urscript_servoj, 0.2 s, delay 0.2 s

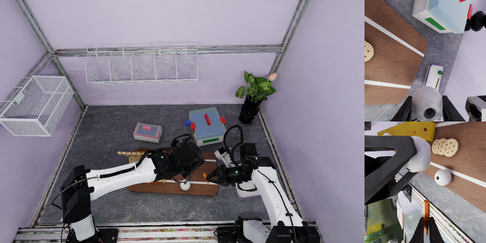R joints -2 64 46 -65 -55 -3, 180 -171 156, 10 82 -56, 12 -57 -81, 8. L joints -63 105 85 -26 -12 -91, 255 -132 162, 48 -52 -71, 33 -64 69, 37. Camera -118 -63 881, 64 -1 -77, -2 -100 -1
servoj([-0.0271, 1.1112, 0.7962, -1.1366, -0.9562, -0.0551]) # right
rq_move(233) # right
servoj([-1.1066, 1.8339, 1.4867, -0.4576, -0.2066, -1.5829]) # left
rq_move(151) # left

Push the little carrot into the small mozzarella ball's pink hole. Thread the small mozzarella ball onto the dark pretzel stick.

servoj([0.0035, 1.1612, 0.8317, -1.0322, -0.9734, 0.0144]) # right
rq_move(255) # right
servoj([-1.1050, 1.8358, 1.4801, -0.4523, -0.2050, -1.5769]) # left
rq_move(255) # left
